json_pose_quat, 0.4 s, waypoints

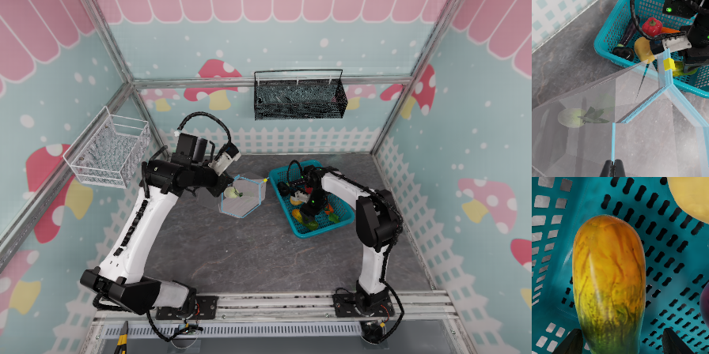R 319 -157 54, -12 9 -99, 71 -69 -14, 58. L 302 143 332, 48 -49 -73, -74 -67 -4, 1. Camera -132 34 876, 63 -1 -77, -1 -100 0
{"right": {"position": [0.319, -0.157, 0.054], "rotation": [0.064, -0.919, -0.386, 0.036], "gripper": 0.058}, "left": {"position": [0.302, 0.143, 0.332], "rotation": [0.133, 0.845, -0.386, 0.345], "gripper": 0.001}}

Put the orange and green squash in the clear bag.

{"right": {"position": [0.310, -0.151, 0.032], "rotation": [0.062, -0.918, -0.389, 0.037]}, "left": {"rotation": [0.133, 0.846, -0.385, 0.345], "gripper": 0.000}}
